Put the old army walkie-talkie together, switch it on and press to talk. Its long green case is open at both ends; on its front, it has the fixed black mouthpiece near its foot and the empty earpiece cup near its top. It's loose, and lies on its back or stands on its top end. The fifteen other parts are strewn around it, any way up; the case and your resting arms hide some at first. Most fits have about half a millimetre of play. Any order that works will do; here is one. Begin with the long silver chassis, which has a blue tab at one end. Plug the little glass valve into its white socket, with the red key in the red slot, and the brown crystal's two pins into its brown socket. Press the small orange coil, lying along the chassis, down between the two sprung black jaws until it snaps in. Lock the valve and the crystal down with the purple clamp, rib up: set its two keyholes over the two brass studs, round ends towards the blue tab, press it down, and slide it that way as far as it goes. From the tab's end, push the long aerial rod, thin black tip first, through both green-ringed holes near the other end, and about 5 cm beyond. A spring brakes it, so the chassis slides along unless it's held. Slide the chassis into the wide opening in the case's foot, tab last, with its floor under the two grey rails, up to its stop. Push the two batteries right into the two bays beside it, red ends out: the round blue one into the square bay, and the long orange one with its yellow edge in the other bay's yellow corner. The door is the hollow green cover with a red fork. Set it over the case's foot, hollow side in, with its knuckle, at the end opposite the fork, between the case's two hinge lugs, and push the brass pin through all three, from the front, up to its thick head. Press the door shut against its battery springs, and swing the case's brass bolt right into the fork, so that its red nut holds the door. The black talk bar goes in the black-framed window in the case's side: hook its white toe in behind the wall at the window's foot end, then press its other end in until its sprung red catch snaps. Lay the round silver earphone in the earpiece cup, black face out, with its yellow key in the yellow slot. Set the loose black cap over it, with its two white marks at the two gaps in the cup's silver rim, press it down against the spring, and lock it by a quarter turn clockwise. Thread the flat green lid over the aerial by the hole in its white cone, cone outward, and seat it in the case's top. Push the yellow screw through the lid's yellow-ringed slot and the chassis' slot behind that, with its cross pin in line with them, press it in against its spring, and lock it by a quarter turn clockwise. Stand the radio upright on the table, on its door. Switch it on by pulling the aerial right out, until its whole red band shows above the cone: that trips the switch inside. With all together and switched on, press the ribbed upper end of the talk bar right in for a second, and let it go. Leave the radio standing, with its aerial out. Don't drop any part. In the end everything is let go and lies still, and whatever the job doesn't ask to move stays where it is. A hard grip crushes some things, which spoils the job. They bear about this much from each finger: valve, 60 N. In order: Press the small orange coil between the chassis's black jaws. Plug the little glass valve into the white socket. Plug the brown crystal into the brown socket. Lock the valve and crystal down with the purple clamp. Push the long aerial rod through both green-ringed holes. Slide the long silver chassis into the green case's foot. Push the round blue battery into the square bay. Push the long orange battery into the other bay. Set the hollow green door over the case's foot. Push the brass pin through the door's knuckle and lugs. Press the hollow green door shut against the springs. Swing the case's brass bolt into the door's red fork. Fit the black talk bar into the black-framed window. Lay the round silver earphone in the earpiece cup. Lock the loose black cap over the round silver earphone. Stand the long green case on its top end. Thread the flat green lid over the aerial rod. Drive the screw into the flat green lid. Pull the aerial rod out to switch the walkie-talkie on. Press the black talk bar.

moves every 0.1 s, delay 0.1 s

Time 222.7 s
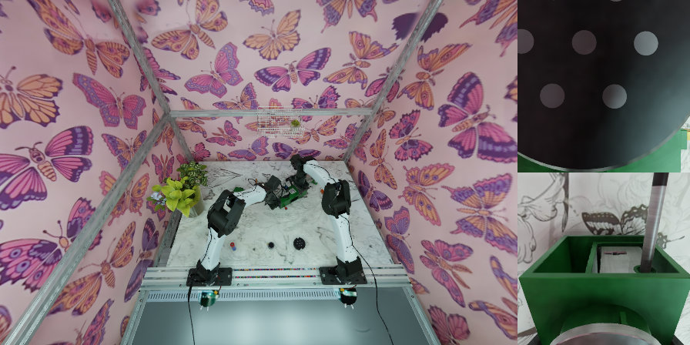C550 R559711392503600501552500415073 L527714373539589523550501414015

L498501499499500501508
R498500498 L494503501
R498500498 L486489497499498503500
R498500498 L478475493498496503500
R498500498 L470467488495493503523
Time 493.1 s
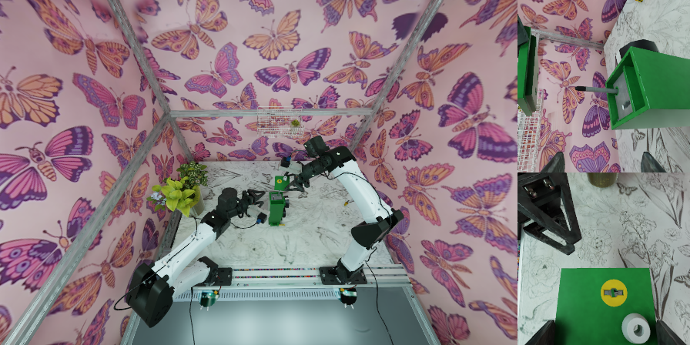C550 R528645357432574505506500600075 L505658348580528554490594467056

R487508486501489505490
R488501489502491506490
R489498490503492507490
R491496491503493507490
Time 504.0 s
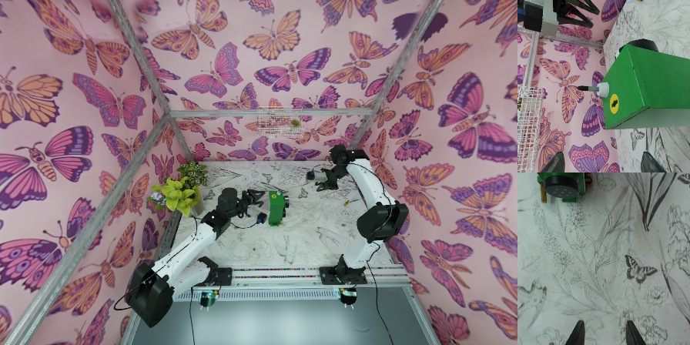C550 R575669370466594509495489599032 L505658348579528554490594466056

R546524507499499484500
R545527506498499484500
R544529505497499484500
R544529505497499484500
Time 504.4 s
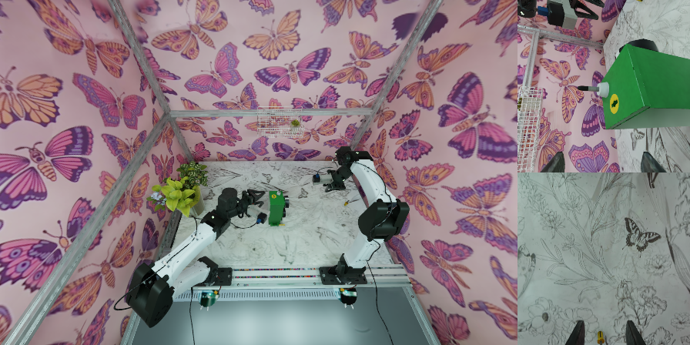C550 R588676372480598509495490599032 L505658348579528554490594466056

R544530504497499484500
R545530504497499484500
R545530503497499484500
R545529504497499484500
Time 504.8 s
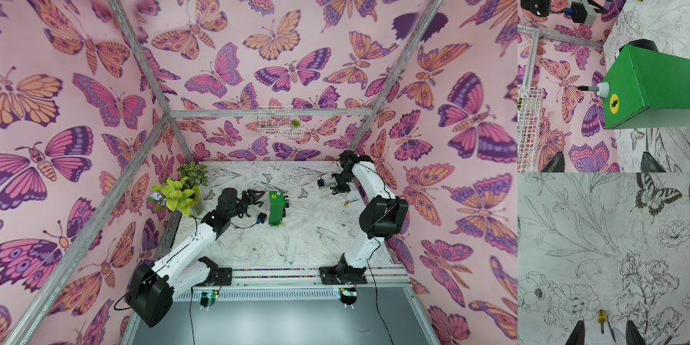C550 R601685373494600507494493600032 L505658348579528554490594466056

R533520503498498488500
R533520503498498488500
R535522502497498488500
R539526501496499487500
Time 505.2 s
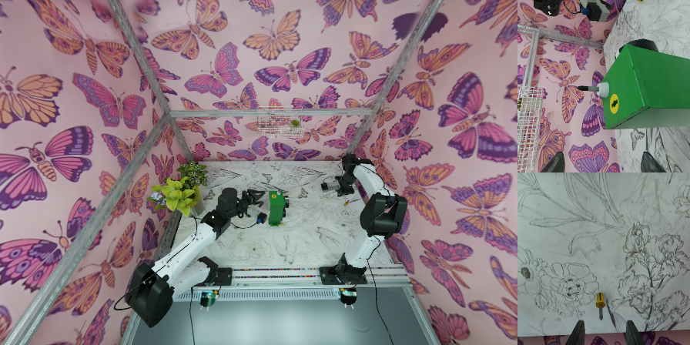C550 R610691374505600506493494600032 L505658348579528554490594466056

R532522501496500489500
R528518501497499490500
R524515501497499491500
R524514499497499491500
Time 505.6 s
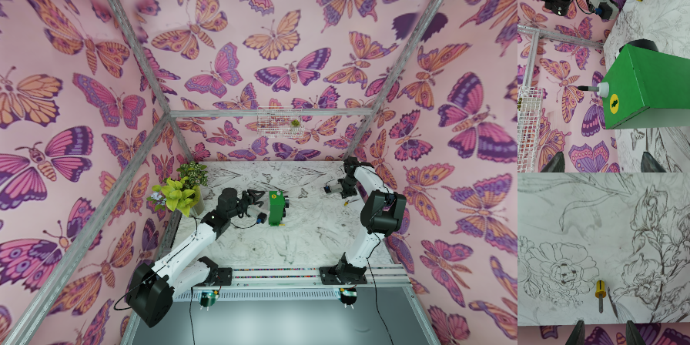C550 R618697375513599505493496600032 L505658348579528554490594466056

R522515498496500492500
R519513497496499493500
R516511498496499494500
R514510497496499495500
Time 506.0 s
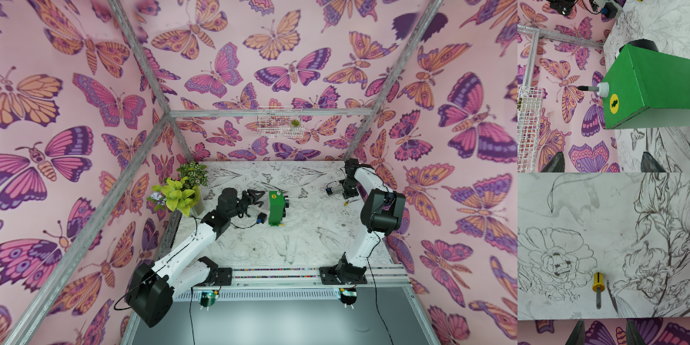C550 R623700376519598505493497600032 L505658348579528554490594466056

R514510496496500496500
R513510495496500496500
R513511495496500496500
R510509495496500497500
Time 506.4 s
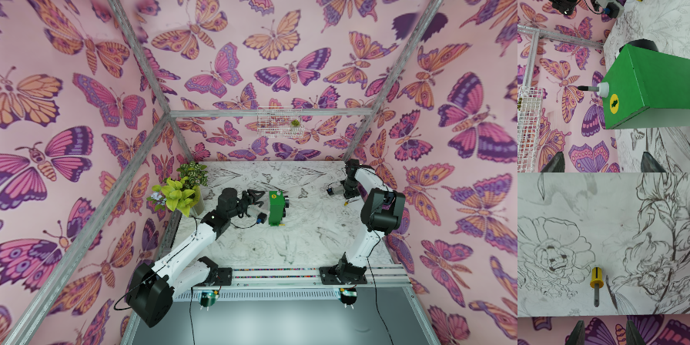C550 R625701377522598505493497600032 L505658348579528554490594466056

R508507495496500497500
R506506495496499498500
R505505494496499498500
R505505494496500498500
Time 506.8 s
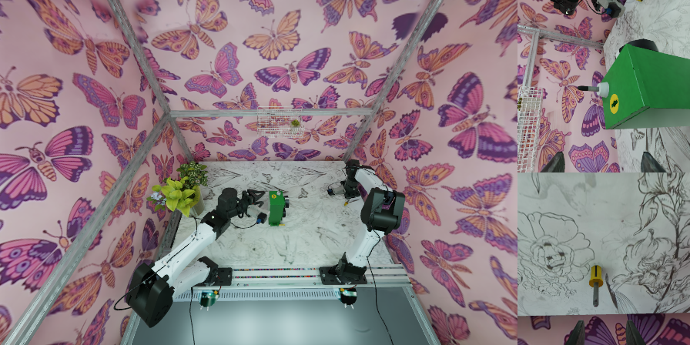C550 R626702377523597505493497600032 L505658348579528554490594466056

R504505494496500498500
R504505494496500499500
R502504495497500500500
R501502496
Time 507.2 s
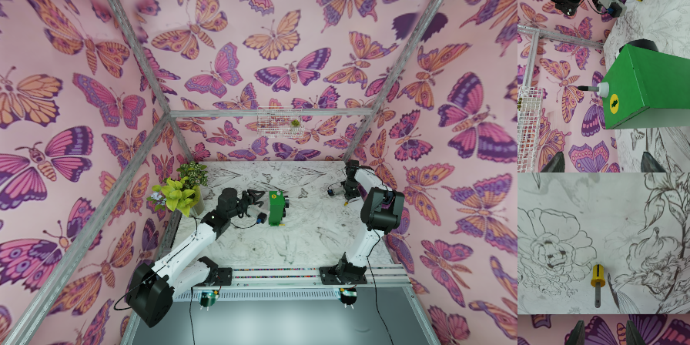C550 R627703376524597503493499600032 L505658348579528554490594466056

R500500497
R499500498
hold
hold
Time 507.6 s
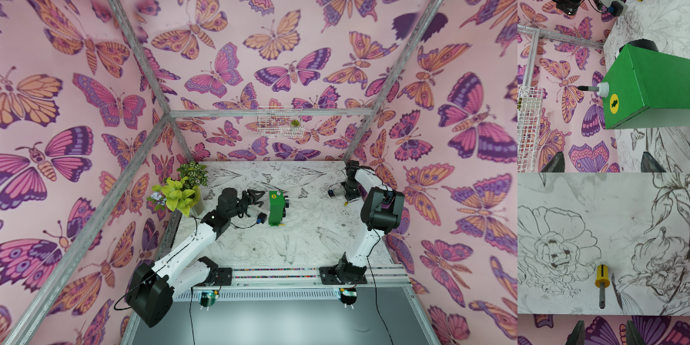C550 R627703375524597501493500600032 L505658348579528554490594466056

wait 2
R503509500
R505517500500499500500
R506518501
R506517505
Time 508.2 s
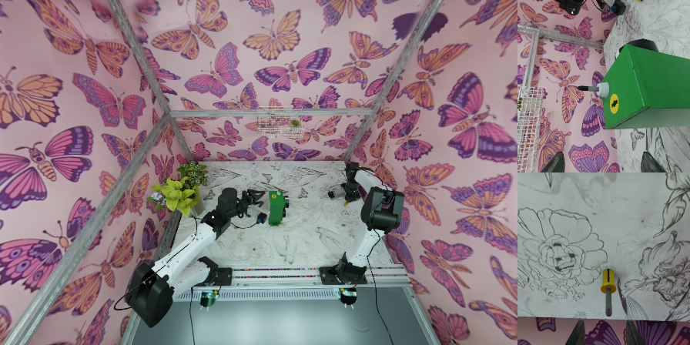C550 R628707373523597499493503600032 L505658348579528554490594466056

R506513508503499499500
R506512507503499499500
R505510507503499499500
R505509506503500499500
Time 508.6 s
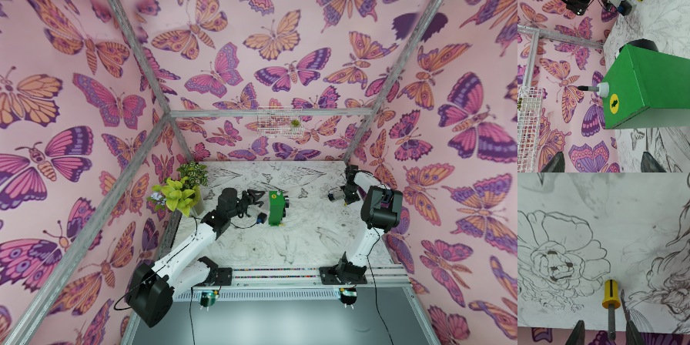C550 R630711373523597499492503600032 L505658348579528554490594466056

R504508507503500499500
R504508506
R504509506
R504508505
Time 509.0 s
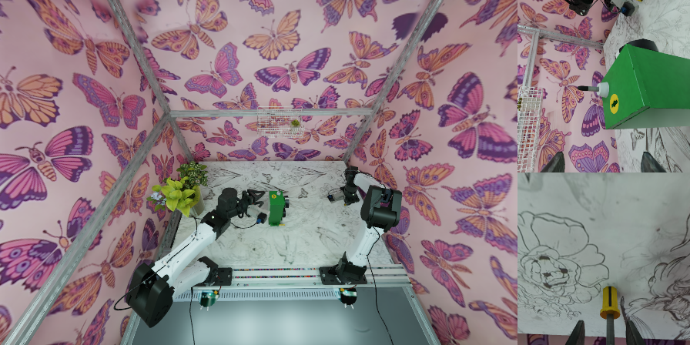C550 R630714374524597499492503600032 L505658348579528554490594466056

R503505505
R502502505
R502500505
R502500504
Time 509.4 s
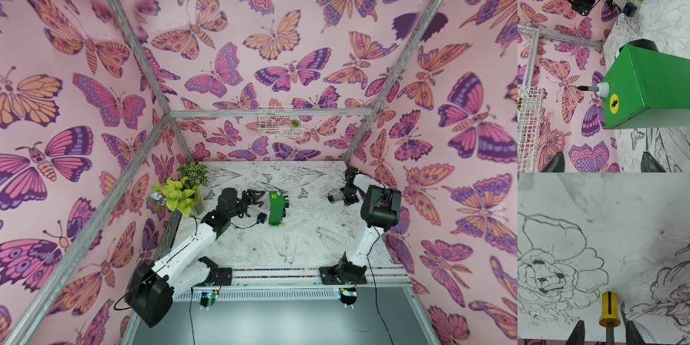C550 R631715374524597500492502600032 L505658348579528554490594466056

R502500504
R501500503
R501500502
hold
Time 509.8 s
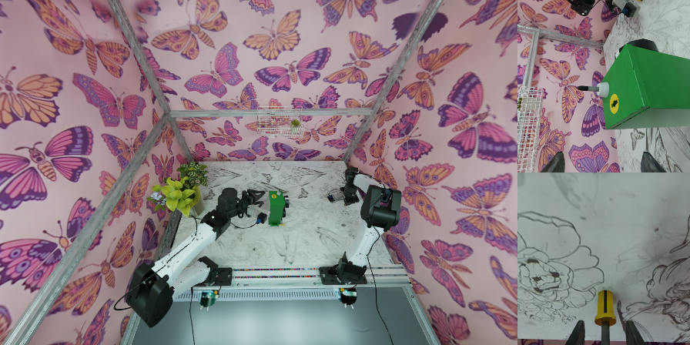C550 R631715375524597501492501600032 L505658348579528554490594466056

hold
hold
R500500500500500500468
R500500500500500500468
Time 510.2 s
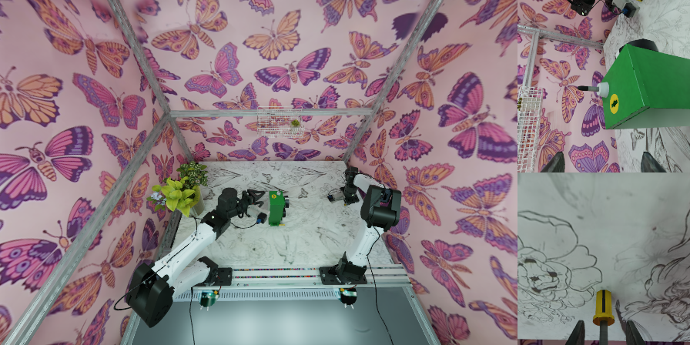C550 R631715375524597502492500600013 L505658348579528554490594466056

R500500500500500500488
R500500500500500501495
R500500500500500501495
R500500500500500500495
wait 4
R491488498502498503495 L497482502493498496472
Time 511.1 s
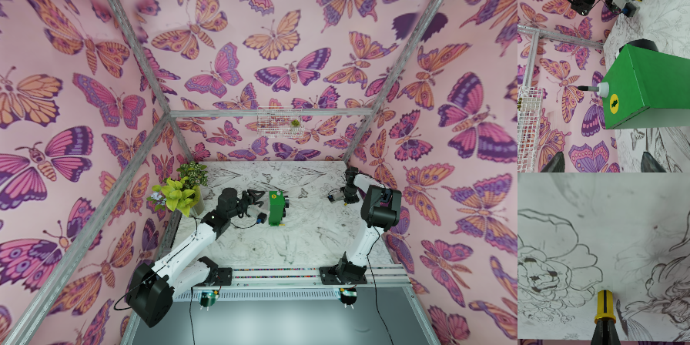C550 R631715375524597501492501600006 L505658348579528554490594466056

R483475495505496505495 L493464503486496493472
R472465491510493508495 L492445504481494489485
R463456490515491510495 L492439502478494487500
R455452491519489513495 L493448499473495487500
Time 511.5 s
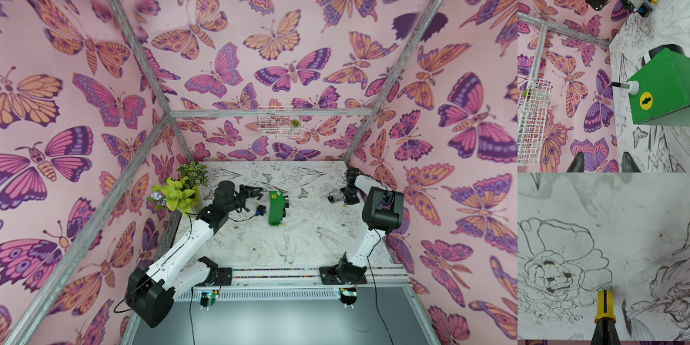C550 R627710371519598506489496599006 L503641350579525556501590457028

R449454494522488514495 L493458499470495488500
R446459494522487516495 L494466499468495488500
R445461494523486517495 L495470497468495488500
R448461497523487516495 L497479495470496488500
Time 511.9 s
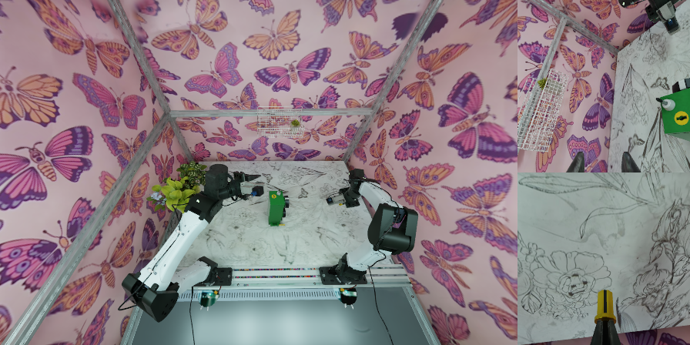C550 R613699365504597524481477595006 L500624351579527555516577439028

R450462498522487516495 L498486495471496488500
R459467501519489513495 L499495495476497490500
R460468500518490513495 L501499495478497489500
R458468498519489513495 L502500493479497488500
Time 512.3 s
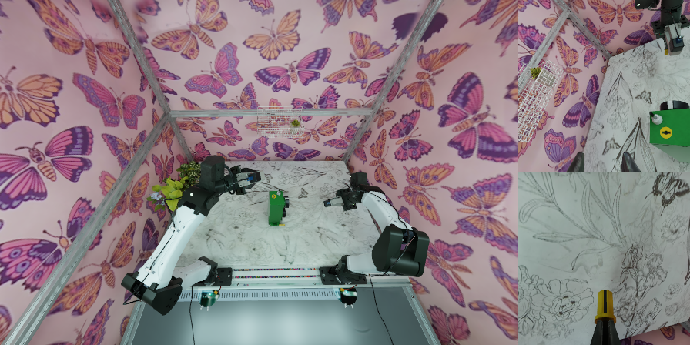C550 R602691362490592539476460588006 L500620349580531551526560424028

R461469498518490512495 L503499494482497489500
R460465497519490513495 L503499493482497489500
R458464497519491515495 L503500492482497488500
R461467498517492514495 L502501492484497489500
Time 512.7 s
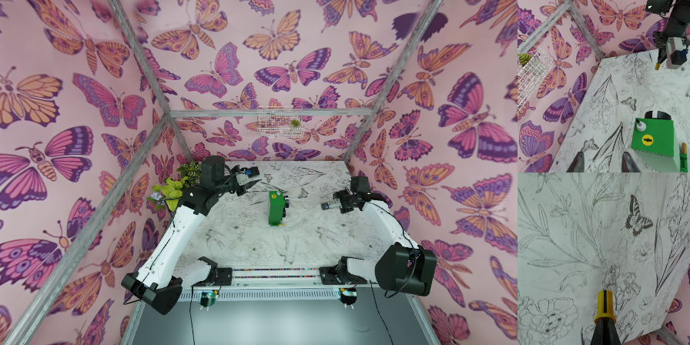C550 R592685359477584549473446580006 L500621349581531550535543417028

R460465497518491514495 L502502491484497488500
R458463496519491515495 L503501491483497487500
R462466496518492514495 L504499493486497488500
R460463495519491515495 L505497493486497487500
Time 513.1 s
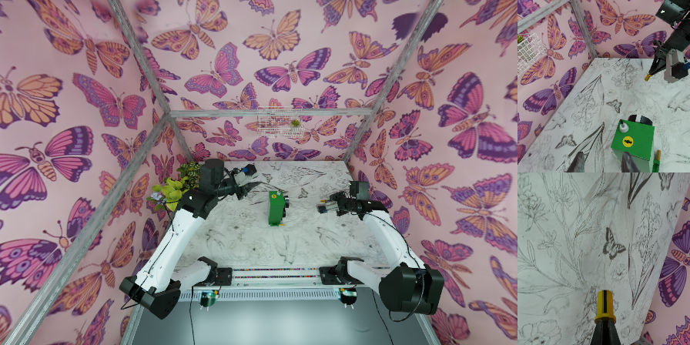C550 R582678355465574557473434570006 L499623346581531549543524413028

R460460495519491516495 L506497493486497486500
R463463496518491514495 L505496494487497488500
R461460495519491515495 L505496494487497487500
R460459494519491516495 L504495494486497487500
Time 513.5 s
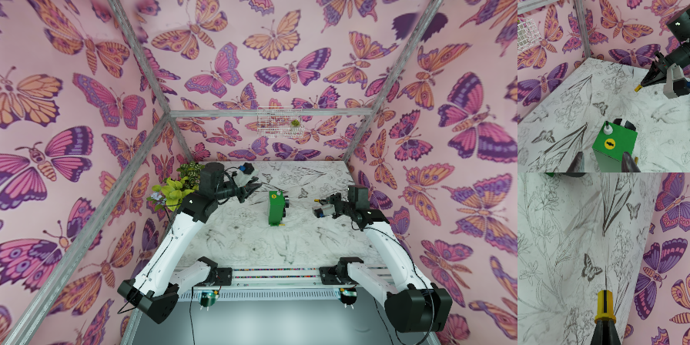C550 R572672353453563562475423559006 L500624344583530548548507413028

R463461494518492515495 L504497494487497488500
R463457494519491516495 L504496494487497487500
R462455493520491516495 L505496493486497486500
R465458493519492515495 L504496494488497488500
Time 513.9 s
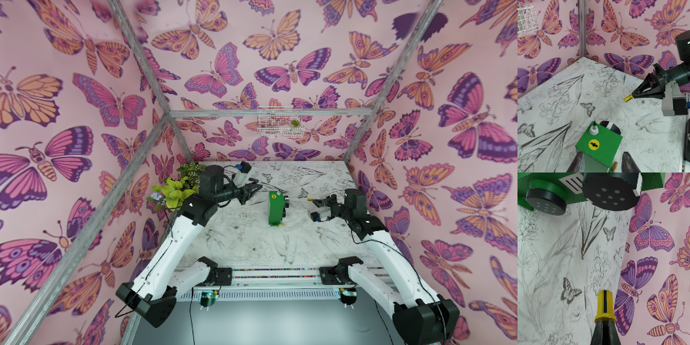C550 R562667349442550564479414547006 L500626342583528547552488415028

R465454492520492516495 L504495494487496487500
R465452493521493517495 L504496495486496487500
R470454494519495515495 L503497496488496488500
R470452494520495516495 L503496497487495488500
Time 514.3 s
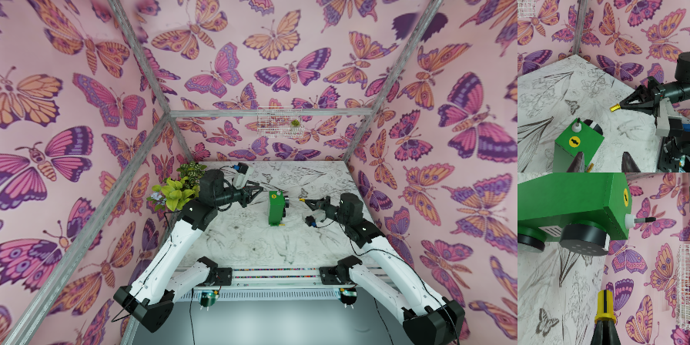C550 R550661345430536562483408534006 L501627340585526546552470420028

R469448493522495518495 L503496497486494487500
R473451493520495517495 L503496498488495489500
R472448491521495518495 L502496498488494488500
R471444491522495520495 L502496498487494487500
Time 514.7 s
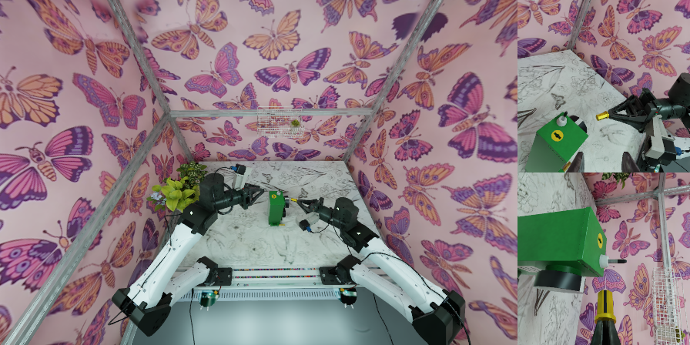C550 R542656343424523560489403523006 L502627338585524546552455427028

R472449490520495519495 L502497498488495488500
R473447489520495520495 L502496498488494488500
R473443489521495521495 L502495498487494487500
R476444488520495520495 L502496498488495489500
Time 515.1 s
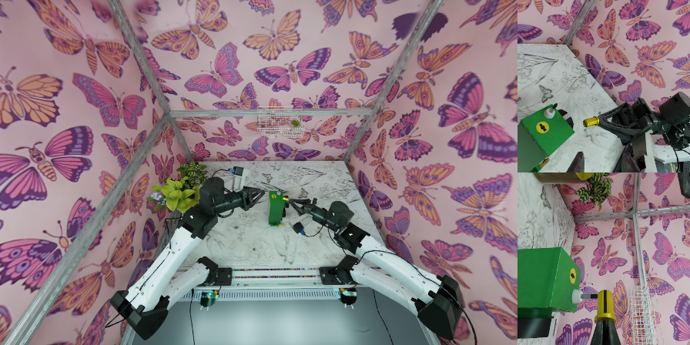C550 R530649339417506555498400509006 L503629335586522546549438439028

R479445488520495520495 L501495500489494489500
R483447488519496520495 L501495500490495490500
R485449487518496519495 L501497500491495490500
R489453487516497517495 L501496500493496491500
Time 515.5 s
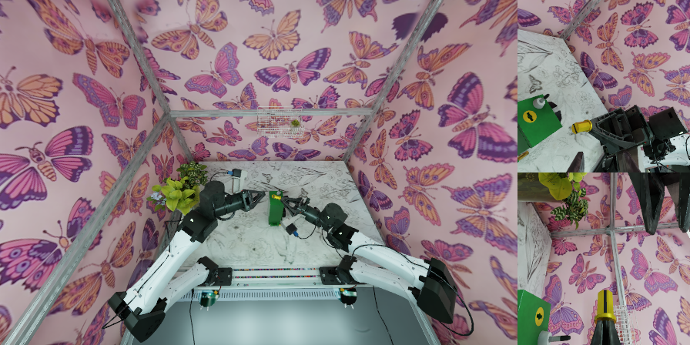C550 R521643337413493549507400499006 L503629334586520547545426450028

R494455488515498516495 L501495501495496493500
R499459490512499514495 L502495499492495490500
R503463492510500512495 L502496497487494488500
R505466493508500511495 L502498496484493485500
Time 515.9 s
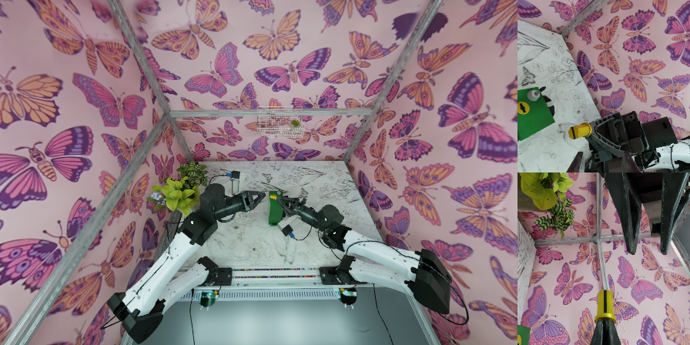C550 R518640336413486546513401493006 L503631332586519547541418459028

R505468493508500510495 L501497497482492484500
R505469493507500510495 L500496500487493487500
R505471493507500509495 L500496500486493487500
R505473494506500508495 L501496500485492486500
